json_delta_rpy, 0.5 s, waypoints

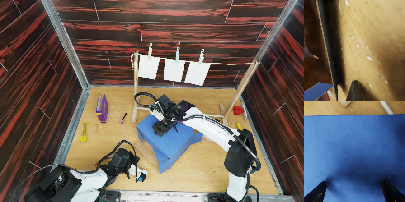R 315 11 159, 23 24 -94, 70 -71 0, 91. L 197 140 12, 54 -51 -67, -51 44 -74, 0. Camera -101 53 893, 63 2 -78, 3 -100 0

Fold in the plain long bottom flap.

{"right": {"position": {"x": -14.5, "y": -14.3, "z": -21.8}, "rotation": {"roll": -4.7, "pitch": 5.1, "yaw": -0.2}, "grip": 1.00}, "left": {"position": {"x": 39.7, "y": -29.1, "z": 29.3}, "rotation": {"roll": 0.1, "pitch": -1.8, "yaw": 1.4}, "grip": 0.01}}
